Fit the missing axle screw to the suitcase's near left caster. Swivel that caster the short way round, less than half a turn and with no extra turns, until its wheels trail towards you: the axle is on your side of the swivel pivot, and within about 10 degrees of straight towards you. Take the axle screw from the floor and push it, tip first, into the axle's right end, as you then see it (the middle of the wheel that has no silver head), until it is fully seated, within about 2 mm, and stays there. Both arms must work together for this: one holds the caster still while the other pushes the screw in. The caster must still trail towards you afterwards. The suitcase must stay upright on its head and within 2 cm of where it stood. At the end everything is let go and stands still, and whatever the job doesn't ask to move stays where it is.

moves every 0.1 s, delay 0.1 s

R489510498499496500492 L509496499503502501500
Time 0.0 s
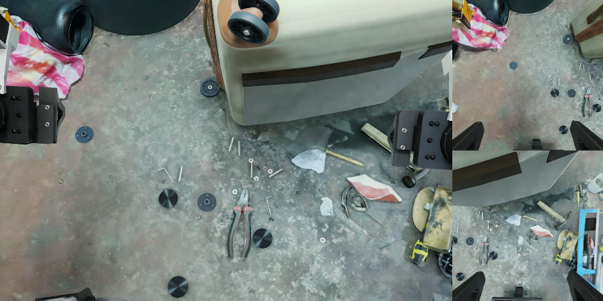C570 R570631301502589546600501494092 L433628309503588547600500494092

R478521496497492499492 L518492497505503503500
R469529494496489499495 L524488496508504504500
R476517495500492498500 L517486495509501504500
R479514496502493497490 L513483495511499504500
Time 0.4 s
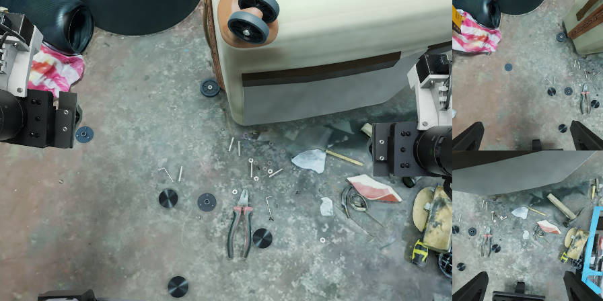C570 R562639300497592539600502503084 L440628309505588548599502486092

R478515497502493496490 L514483497511499504500
R472523495500490496494 L519483498512500504500
R480517497501493497500 L513485499510499503500
R481517498501493497490 L512484499511498503500
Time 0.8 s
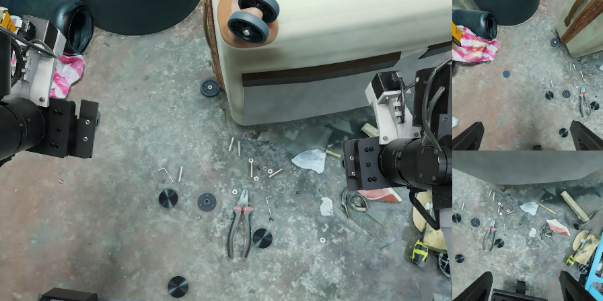C570 R553647298494593535599501514075 L448625307505584554598507480092

R479517498502492497490 L513482500513497503500
R472523496500490497495 L518481499514499503500
R480517497501493497500 L512482500513498501500
R480517499501493497490 L509481501513496501500
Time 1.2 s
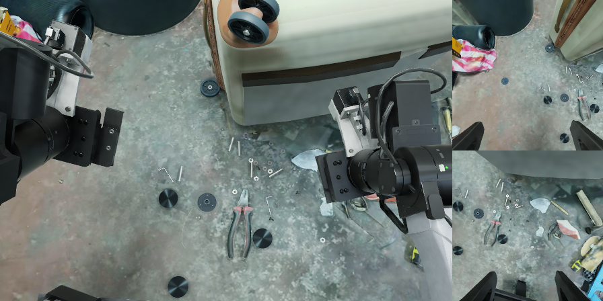C570 R545655296491595531597501526065 L455622306505580560596512476092

R478519499501491497490 L511482502514497501500
R472525497500489496494 L517480501515498501500
R480519498500492497500 L511482502513498500500
R480521500500492497488 L510480503515497499500
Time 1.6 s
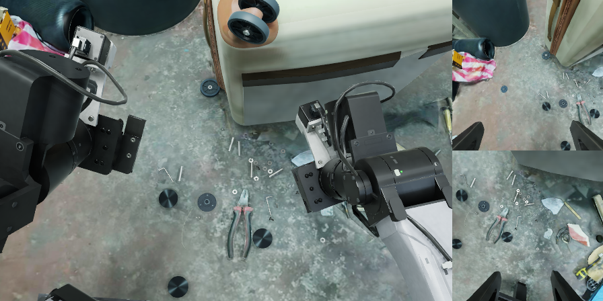C570 R537662294489596528593500537056 L462620305507574567595516473092

R479524501499490496489 L511480503515497498500
R472532498497487495494 L516478502517498498500
R480525499498490496500 L511479503514497498500
R480524500499490496489 L509478505515496497500
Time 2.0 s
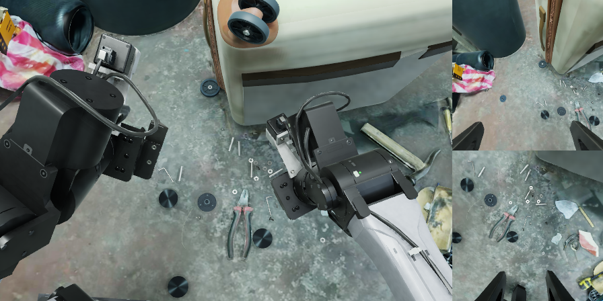C570 R529670293488597523588499548045 L469618304509568573593520470092

R478525501499489496489 L511478506516497496500
R472531499497485495493 L514478505517498496500
R471535498496483494488 L518476505518499495500
R472534498497482494489 L517473506519499493500
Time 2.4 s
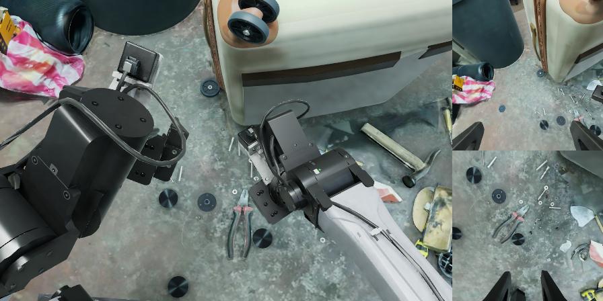C570 R521679292488598518581499558032 L475616304512560579592523469092

R474530498498482495494 L515473506519498493500
R474531498498481494491 L515473507519499492500
R474532498498480494491 L517472507520500491500
R477529498498482494495 L514473507518500491500
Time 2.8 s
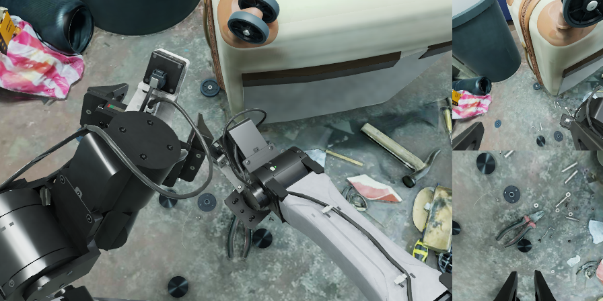C570 R511689291490599511570499572018 L483614305517550585592524468092

R477528499498480494500 L515471507519501490500
R475528500498479494500 L517469508520501489500
R478521502499481495500 L513471506517501490500
R475521504499479495500 L515470507518501489500
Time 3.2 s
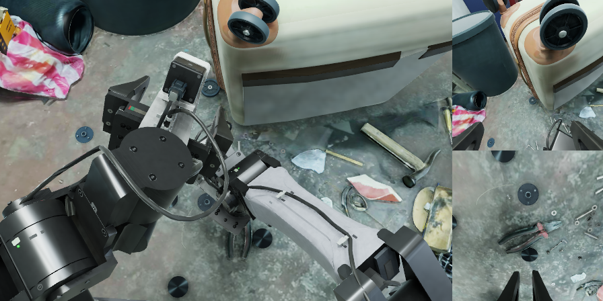C570 R504700289494600503555500583016 L490612307523538590591523467092

R473521506499477495500 L516469508519502487500
R479516505500481496500 L511473506516501488500
R480520502499480495500 L511471507516502487500
R481521502499480494500 L512468507517503484500
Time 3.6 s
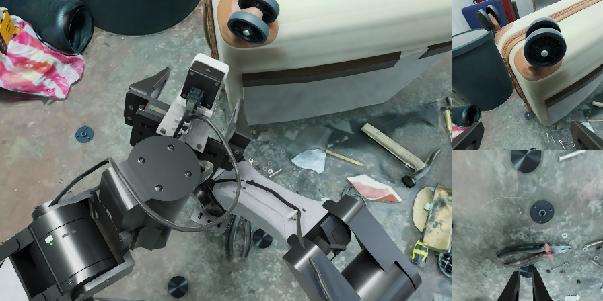C570 R497707290497600500539501592016 L495611309528526592592521466092

R482518503499483495500 L510471505514503486500
R484519502499486495500 L509473504513504487500
R487515502500489496500 L508472503512504487500
R486516503500490496500 L508477503511504488500
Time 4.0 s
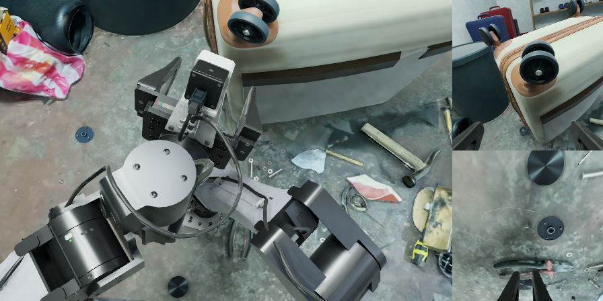C570 R491714290500600498526502596016 L499608311532514594592517466092

R488515501500491496500 L506480503509504489500
R490512501500492497500 L505481504508503490500
R493509501500493497500 L504482503507502492500
R496505501501495497500 L505485504507503492500
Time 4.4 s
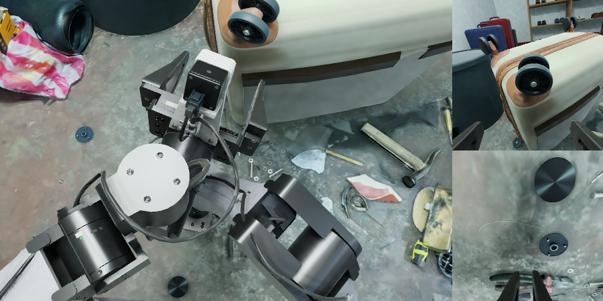C570 R487719290501600498520502598016 L501605312535506593593512464092

R498503501500496497500 L506488506507503492500
R499501500500496497500 L508490507507504491500
R500501500500497497500 L508488507508504491500
R501501499500497497500 L508486506508504491500
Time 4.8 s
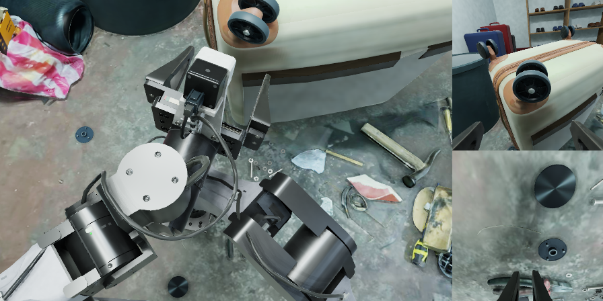C570 R486719291501600498519502598016 L503605313537501593592508463092

R501501499500497497500 L504485503507503492500
R502501498500497497500 L502486502505503494500
R502501498499498498500 L500487501504502495500
R504500497 L500489501503502496500
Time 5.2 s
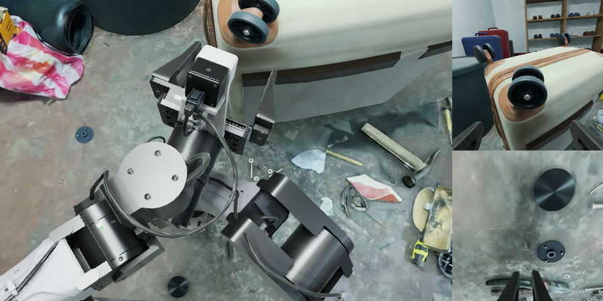C570 R486719291502600499517500599016 L505604314539496592592505461092

R504500497 L500490500503501497500
R504500497 L500491501503501497500
R503500498 L499492501503501497500
R502500498 L499494501
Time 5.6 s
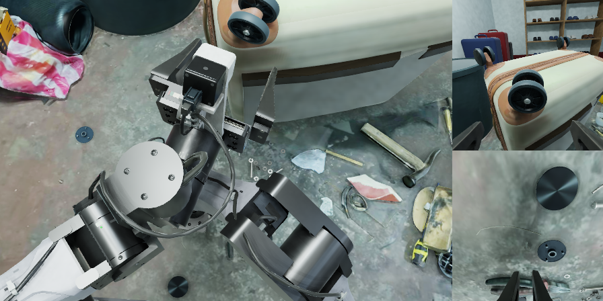C570 R486720291503600499516501599016 L505603314540494592592504460092

L500498500
hold
hold
L500502500
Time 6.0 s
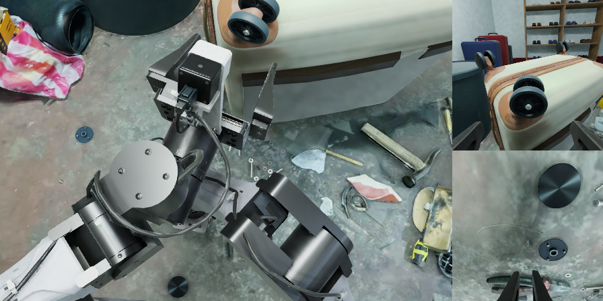C570 R487720291503600498516501599016 L504601315540492591592503460092

hold
hold
hold
R499506501 L504499507499500501489
R498513501 L507498515499500501489
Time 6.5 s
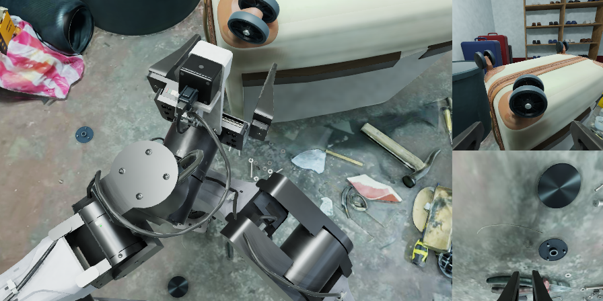C570 R487720290503600498516501599016 L505602315540492591591503460090

R497518501 L510496520499500501484
R495519503 L510489520501501499490
R492514505502500502500 L507483512502501497495
R491511506503500503500 L505481509502501496500
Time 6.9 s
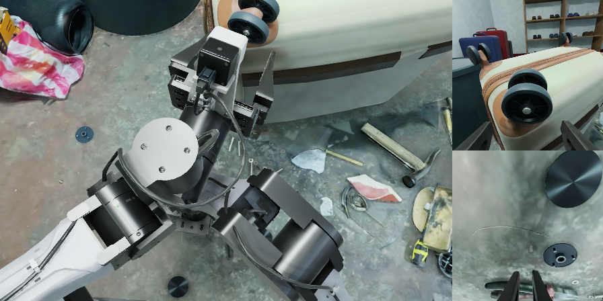C570 R488724289507600495516504599016 L507605321540496592592506460073

R490509506503500503500 L504480507503501496500
R490506506504500504500 L503480506503501496500
R490506506504500504500 L503482507502501496494
R490507506503500504500 L503482507502501496494
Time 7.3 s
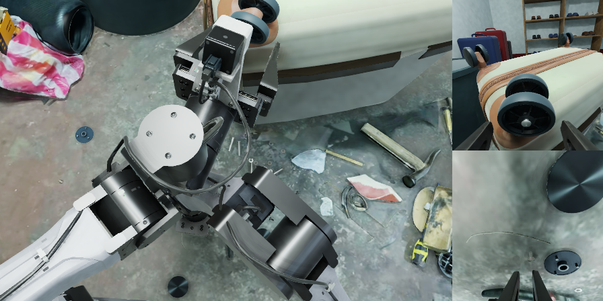C570 R488727290506600495516504599016 L509605323541496591591506460072

R492507504503500503500 L503482507502500496500
R492509503502500502500 L502484504502500496500
R492509504503500503500 L501484502502500496500
R492508504503500503500 L500483501502500496500
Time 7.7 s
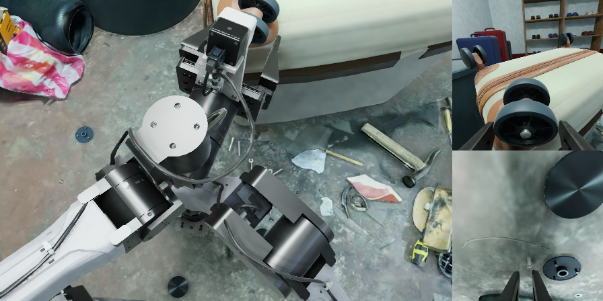C570 R487728290506600496516503599016 L509605325541496591591506459068

R491505505503500503500 L500483500502500496500
R492503504503500503500 L500483500502500496500
R493503503502500502500 L500484501502500496500
R493502503502500503500 L500487500502500496500
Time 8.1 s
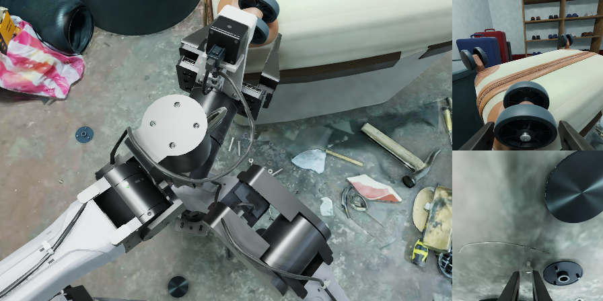C570 R487730290506600496516503599016 L510603325541495591591506459068

R493502503502500503500 L500493501
R493501503502500502500 L500498501
R495501502
R497501501
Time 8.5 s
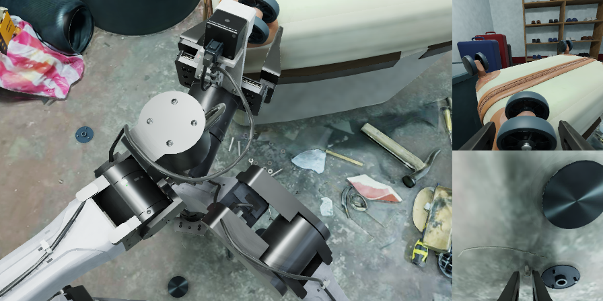C570 R486730291504600497516502599016 L510601325541493591591505459068

R499500502 L500498499
R499499502
R499499502
hold
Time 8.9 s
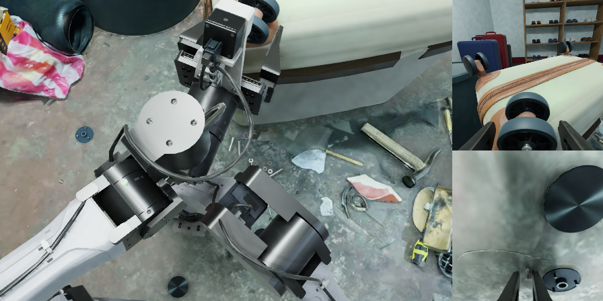C570 R485730291504600498515502599016 L510600325541493591591504459068

hold
hold
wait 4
R503503498 L499499499500500501494
R505507497499501499500 L499498498500500501494
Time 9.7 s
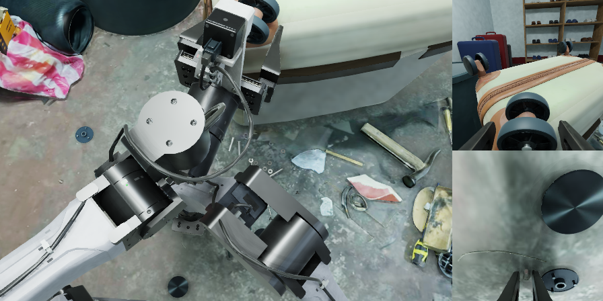C570 R485730291504600498515502599016 L510600325541493591591503459066

R505507497 L499499498500500501488
R505507497 L499500498500500501488
R504505498 L501501498500501501488
R504505498 L502501497500501501488
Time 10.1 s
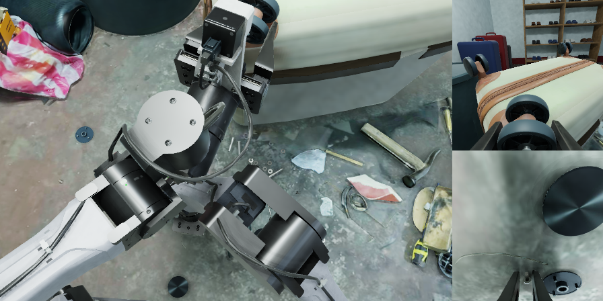C570 R485731291504600497516502599016 L510600325541492591591503459052

R504505498500500499494 L503501496500506502494
R504505498500500499494 L505501494500511502494
R504505497499500500492 L505502492500518503494
R504505496499500500494 L506502491500523504504
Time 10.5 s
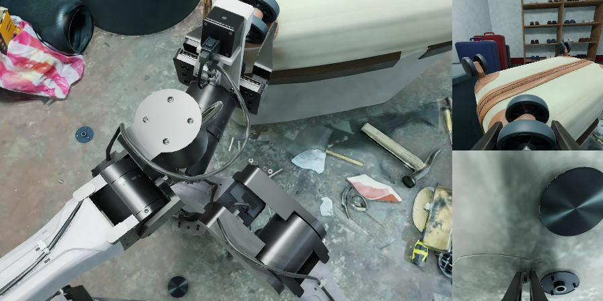C570 R485731291504600499516501599009 L510600325544493590590504457052

R504505495498500499495 L505502490501526503500
R504505495498500499495 L505502489501527503500
R502498497499500500495 L506502487501528502500
R500492498500500501504 L505502487501527502500
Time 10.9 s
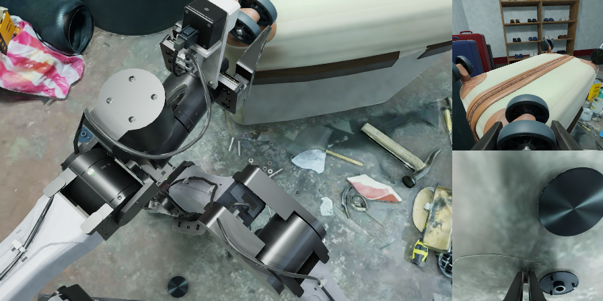C570 R485731292504600499516500599008 L508600325561495579579506440052

R500490497499495500500 L504502487502527502500
R500489497499490500500 L504502487502526502500
R501489496499484500500 L503502488501526502500
R501489495499479500500 L502501488501525503500
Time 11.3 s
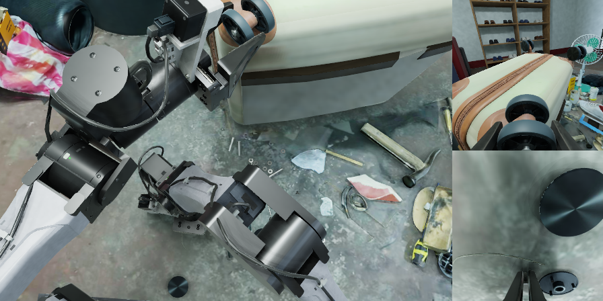C570 R485731292505600499513500599008 L508600324577496564564508423052

R502489494499476501500 L501501489501525503500
R502489492499475501500 L500501488501525503500
R502489492499474500500 L500501489501525503500
R502489491499473500500 L499501489501525503500
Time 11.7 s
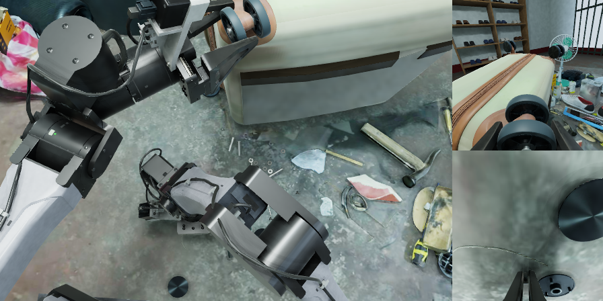C570 R485731291504600500495500600008 L507600324589497546546509412052

R502489491499473500500 L498501489501525503500
R502489491499473500500 L497501490501525503500
R502489491499473499500 L497501490501524503500
R502489491499472499500 L496501491501524503500
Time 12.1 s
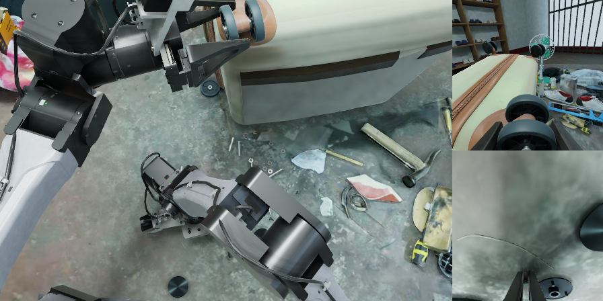C570 R486731290503600501473500596008 L506600324597499525525510404052

R502489491499472499500 L496501492502523503500
R502489491499472499500 L495500493502523503500
R503489491499473500500 L496500496502518503500
R503490491499474500500 L496499498501514502500
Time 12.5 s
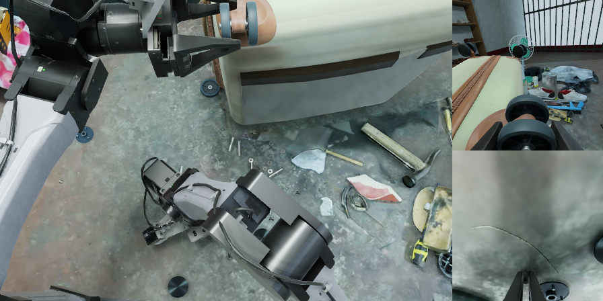C570 R486731289503600501452501588008 L505600324600501503503510401052

R502493492499480500500 L497499498501508501500
R501496493499486499500 L498499499501503501500
R501497493499490499500 L498499500
R501496494499493499500 L498499500
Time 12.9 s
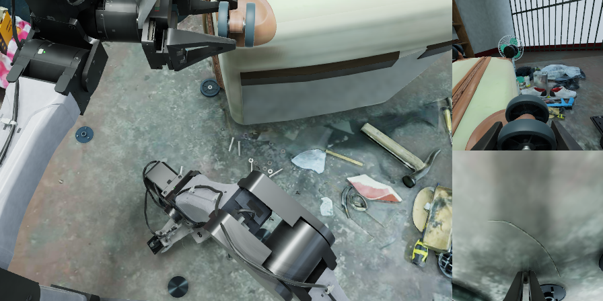C570 R487731289503600502439501580008 L504600324600502495494511401052

R501496494499494499500 L498499500
R501496494499495499500
R501496494499495499500
R501496494499496499500
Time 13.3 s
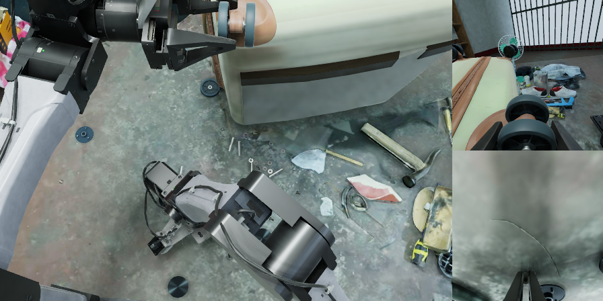C570 R487731289503600502438501578008 L504600324600502495494511401052

R501497494499497500500
R501497494
R501497494
R500497495
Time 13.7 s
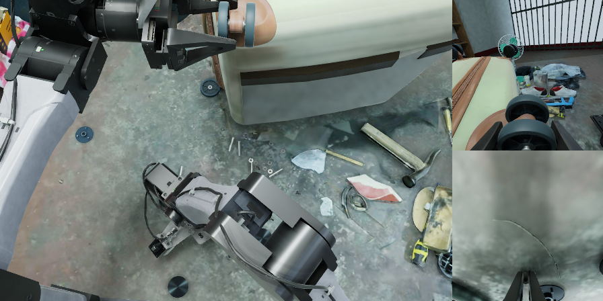C570 R487731288503600503435500576008 L504600324600502495494511401052

R500497496
R500497497
R500497497
R500497498
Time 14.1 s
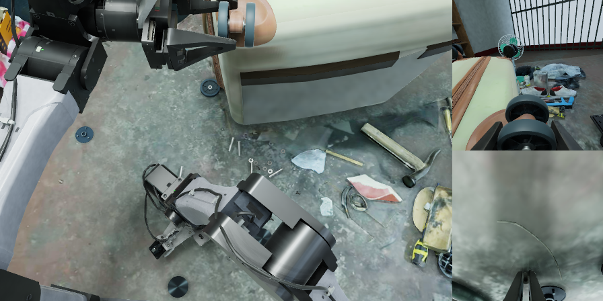C570 R487731288503600502435501576008 L504600324600502495494511401052

R500497499
R500497501
R499497503
R498497504
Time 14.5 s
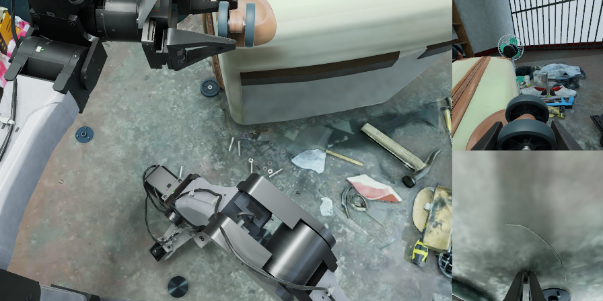C570 R487731286504600500435503576008 L504600324600502495494511401052

R498497504
R497497505
R497497505
R497497505
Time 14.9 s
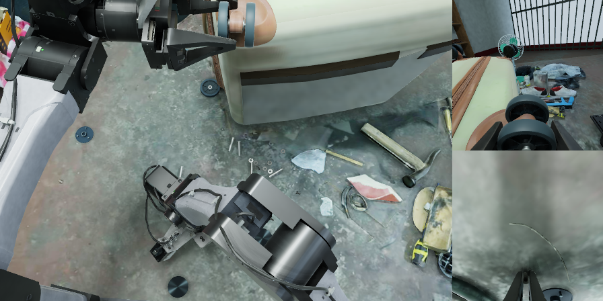C570 R488731286504600499435503576008 L504600324600502495494511401052

R497498505
R498499504
R498500504
R498500504
R499500502
R500500501
R500500501502500500514
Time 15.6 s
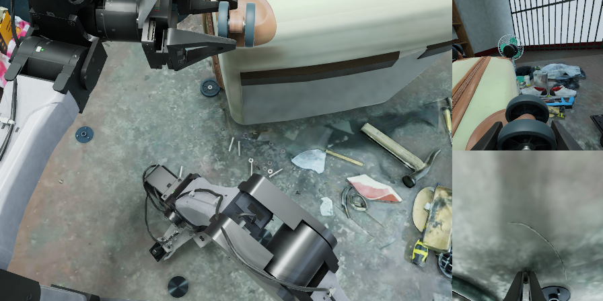C570 R487730286504600500435503576008 L504600324600502495494511401052

R500500500502500500507
hold
hold
hold
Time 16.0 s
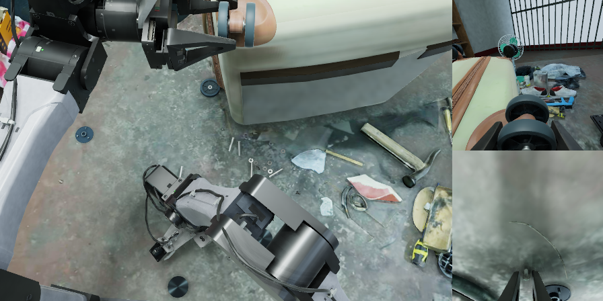C570 R488730286504600500435503576015 L504600324600502495494511401052

hold
hold
R499500501501500500509
R500500501501500500509
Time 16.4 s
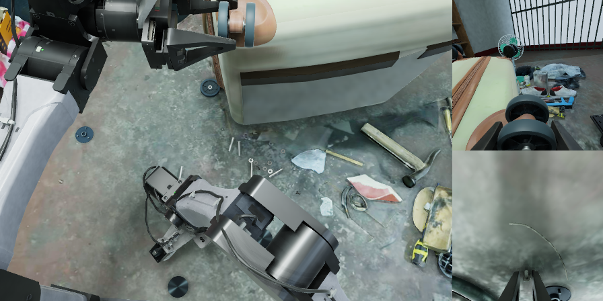C570 R487730286503600500435502576016 L504600324600502495494511401052

R500500501500500500506
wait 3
R500495500
R500490500
R500485500
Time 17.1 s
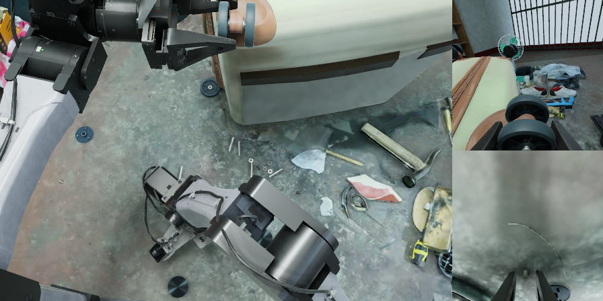C570 R487730286503600501435501576023 L504600324600502495494511401052

R501481500
R504485498498518499500
R506489498498536499500
R506493499498551500500
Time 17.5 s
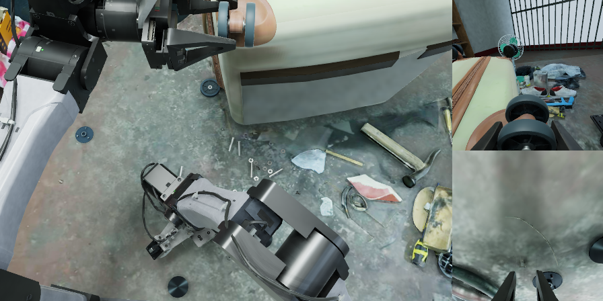C570 R486726287501600502440499580023 L504600324600502495494511401052

R506494500498559500500
R506494500498563501500
R506493500498564501500
R506493500497566501500
